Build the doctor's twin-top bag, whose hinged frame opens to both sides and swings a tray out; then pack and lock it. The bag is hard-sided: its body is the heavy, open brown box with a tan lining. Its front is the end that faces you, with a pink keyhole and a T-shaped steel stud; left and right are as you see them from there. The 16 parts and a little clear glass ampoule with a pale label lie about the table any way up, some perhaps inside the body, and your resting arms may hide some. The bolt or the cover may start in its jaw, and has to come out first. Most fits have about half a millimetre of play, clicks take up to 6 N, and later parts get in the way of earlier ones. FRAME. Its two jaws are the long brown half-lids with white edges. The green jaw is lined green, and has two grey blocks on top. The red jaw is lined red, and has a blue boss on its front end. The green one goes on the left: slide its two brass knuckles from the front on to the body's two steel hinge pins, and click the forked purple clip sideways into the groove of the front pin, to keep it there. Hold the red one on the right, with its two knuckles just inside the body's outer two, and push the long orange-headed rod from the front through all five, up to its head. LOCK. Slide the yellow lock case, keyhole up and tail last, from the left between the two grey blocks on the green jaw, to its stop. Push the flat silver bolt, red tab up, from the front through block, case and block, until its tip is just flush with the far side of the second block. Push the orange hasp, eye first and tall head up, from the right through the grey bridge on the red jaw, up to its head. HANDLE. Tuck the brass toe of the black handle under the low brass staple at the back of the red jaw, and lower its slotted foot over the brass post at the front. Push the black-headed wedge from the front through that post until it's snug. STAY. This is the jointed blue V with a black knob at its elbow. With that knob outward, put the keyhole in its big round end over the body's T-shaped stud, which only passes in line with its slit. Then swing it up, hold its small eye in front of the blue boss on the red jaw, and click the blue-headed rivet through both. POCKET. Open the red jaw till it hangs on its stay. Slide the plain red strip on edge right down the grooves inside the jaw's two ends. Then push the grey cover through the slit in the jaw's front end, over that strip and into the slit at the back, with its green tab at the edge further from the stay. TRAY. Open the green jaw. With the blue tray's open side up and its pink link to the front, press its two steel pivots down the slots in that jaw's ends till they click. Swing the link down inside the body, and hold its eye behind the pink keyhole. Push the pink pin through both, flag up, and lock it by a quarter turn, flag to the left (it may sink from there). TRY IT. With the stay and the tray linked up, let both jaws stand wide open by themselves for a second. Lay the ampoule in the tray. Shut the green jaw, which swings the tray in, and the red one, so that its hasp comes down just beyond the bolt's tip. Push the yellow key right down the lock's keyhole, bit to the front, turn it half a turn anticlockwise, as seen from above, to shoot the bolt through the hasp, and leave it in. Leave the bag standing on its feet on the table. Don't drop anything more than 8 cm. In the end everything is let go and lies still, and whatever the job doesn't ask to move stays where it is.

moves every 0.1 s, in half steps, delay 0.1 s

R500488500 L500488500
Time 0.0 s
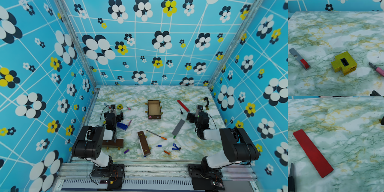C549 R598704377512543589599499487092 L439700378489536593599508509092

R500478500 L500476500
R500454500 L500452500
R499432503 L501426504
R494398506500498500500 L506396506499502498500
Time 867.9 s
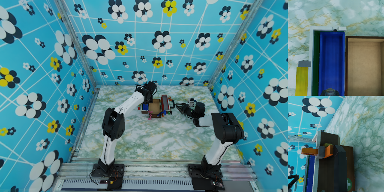C549 R563696390432523569535594502028 L500685392499586550600501501010

L501506502
L501506502
L501506502
L501506502
L501506502
L501506502
L499504503
L499506503
L499506503
L499518503
L499530503
L499532503
L495532503
L496528508
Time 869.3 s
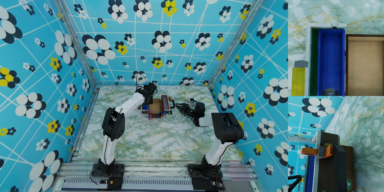C549 R563696390432523569535594502028 L500688392499587550600501501010

L494532506
L494522506
L494520506
L494522506
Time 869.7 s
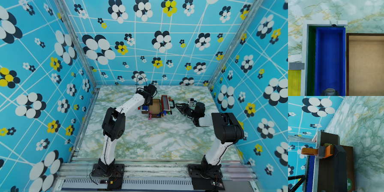C549 R563696390432523569535594502028 L500690392499586550600501501010

L494524502
L494522502
L495520503
L493518504
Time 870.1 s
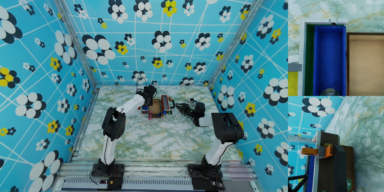C549 R563696390432523569535594502028 L500693393499586551600501501010

L493518504
L494516502
L494514502
L494514502
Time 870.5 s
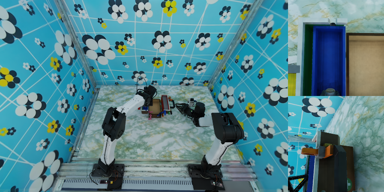C549 R563696390432523569535594502028 L500693393499586551600501501010

L494514502
L493514500
L491514501
L491514501
L493512500
L494512502
L493512500
L491512501
L491512501
L493512500
L494512502
L494512502
L493512500
L493512500
L492512503
L491512501
L491512501
L494512502
L494512502
L493512500
L494512502
L494512502
L491514501
L491516501498496501500
L491516501
L493512500
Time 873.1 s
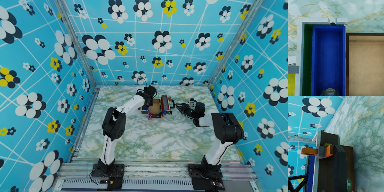C549 R563696390432523569535594502028 L500694393499586551600501501010

L492508503
L492506503
L492506503
L492506503
L492506503
L492506503
L492506503
L494506502
L494506502
L496506501
L496506501
L496506501
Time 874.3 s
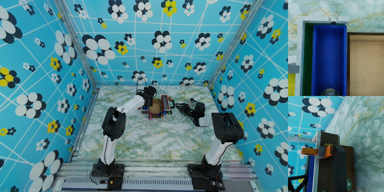C549 R563696390432523569535594502028 L500694393499586551600501501010

L496506501
L496506501
L496506501
L498506501
L498506501
L497506499
L498502501
hold
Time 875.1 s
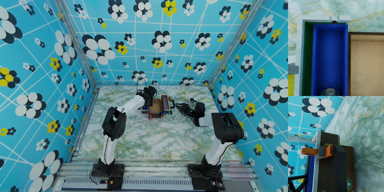C549 R563696390432523569535594502028 L500695393498586551600501502010

hold
L498500501500500500505
L498500501500500500505
hold
hold
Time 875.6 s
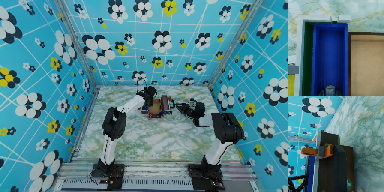C549 R563696390432523569535594502028 L500695393498586551600501502014

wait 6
L499488498
L499478498
L501454494
L506432494
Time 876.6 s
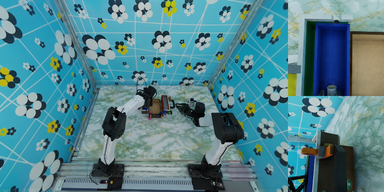C549 R563696390432523569535594502028 L499694393498587550600501502014

L498410494490520499500
L488404489478538500500
L481432482466562499500
L477472469456580498500
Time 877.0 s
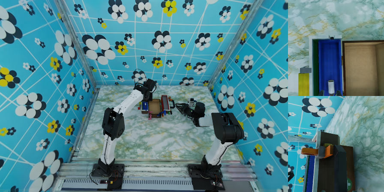C549 R563696390432523569535594502028 L498676396506587550600498491014

L484512453453596495500
L494522447455604486500
L502516444467608471500
L508500450478608459500
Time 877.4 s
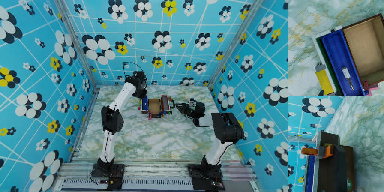C549 R563696390432523569535594502028 L492678395521594529591493459014

L510494453492604448500
L512490461503600438500
L511492466516594430500
L510498472523586423500
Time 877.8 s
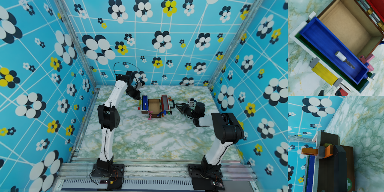C549 R563696390432523569535594502028 L488679393547588509561475425014

L504504481536576417540
L501494494550566412540
L493498507563554411540
L487500516574544408525
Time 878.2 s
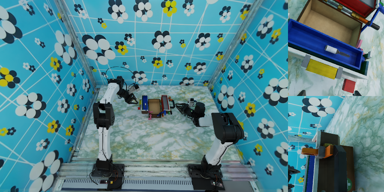C549 R563696390432523569535594502028 L482685391574567498525470408058

L489520517568532422515
L495538515558522436500
L514534507541514454500
L527524504529512467500
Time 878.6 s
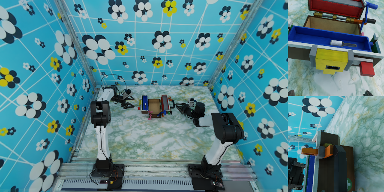C549 R563696390432523569535594502028 L478694394591542501506490401077

L533502502520508475500
L539492501513506480500
L538488496507504481500
L539482494502504482500
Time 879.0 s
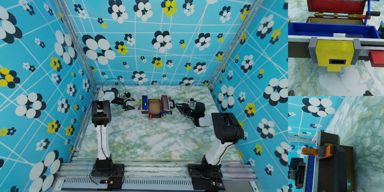C549 R563696390432523569535594502028 L479700395593537503503500400077

L533472495501504483500
L524468494501504483500
L521466491499504484500
L522468490499504484500
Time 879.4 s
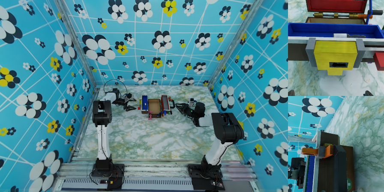C549 R563696390432523569535594502028 L481701395593536503503501400077

L522468490499504484500
L522468490499504484500
L521468489497504485500
L521468489497504485500
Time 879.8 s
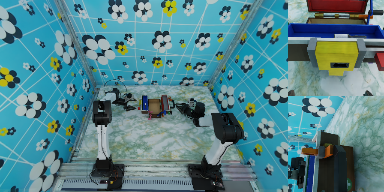C549 R563696390432523569535594502028 L481701396593536504503502400077

L520468487497504485500
L520468487497504485500
L520468487497504485500
L520468487497504485500
L520468487497504485500
L518472488497504488500
L515476490498502489500
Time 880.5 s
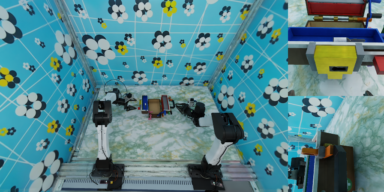C549 R563696390432523569535594502028 L482699395594533502502501400077

L507480493498500494500
L502482496
L503478501
L502476503505500497500
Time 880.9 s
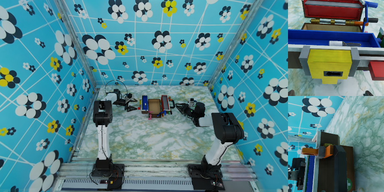C549 R563696390432523569535594502028 L483700394595531501502498400077

L502476503505500497500
L501476502505500497500
L501478502506500498500
L501478502506500498500
L501478502506500498500
L501478502506500498500
L505478504506502498495
L511480505505502497495
L518486505505502497495
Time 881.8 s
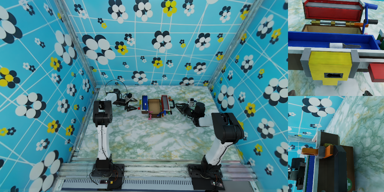C549 R563696390432523569535594502028 L483699394595531501502498400074

L523490506
L525492505
L522494505
L519490507
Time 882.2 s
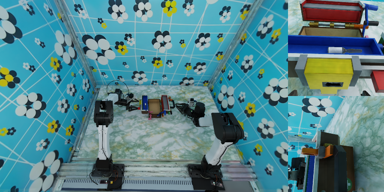C549 R563696390432523569535594502028 L487700394595530500501498400071

L517486508506498498500
L517486508506498498500
L514486507507500500500
L513486508507500500500
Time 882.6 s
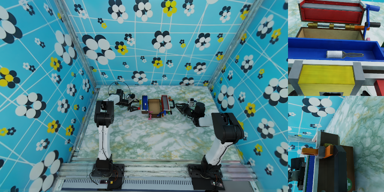C549 R563696390432523569535594502028 L489701394595530501501497400071

L508488509507500500500
L507488507
L505488504
L505488504
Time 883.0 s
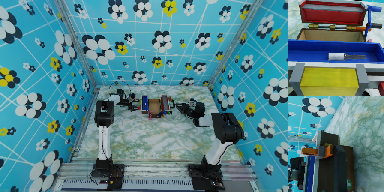C549 R563696390432523569535594502028 L490701394595530501502498400071

L504488502
L504488502
L504488502
L504488502
L504488502
L504488502
L504490502
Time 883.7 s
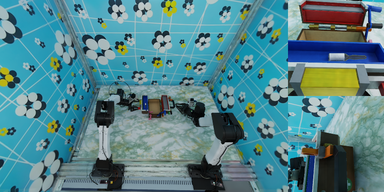C549 R563696390432523569535594502028 L490700394595530501502499400071

L503492501
L501496502
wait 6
L501498502500500500495
L503498501500500500495
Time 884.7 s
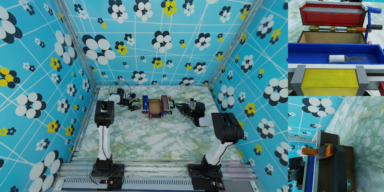C549 R563696390432523569535594502028 L491700394596530501501500400070

L503498501500500500495
hold
hold
L497502502
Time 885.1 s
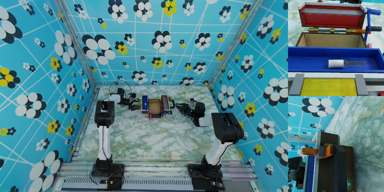C549 R563696390432523569535594502028 L491699394596530501501499400065

L497502502500500500495
L497502502501500502495
L497502502501500502494
L497502502501498502494
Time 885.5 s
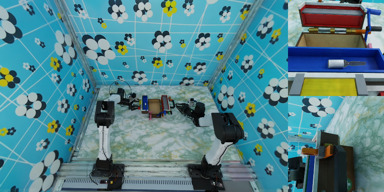C549 R563696390432523569535594502028 L491699394596530501501499400061

L497502502501498502495
L497502502501500502495
L497504502500500500507
L497502502
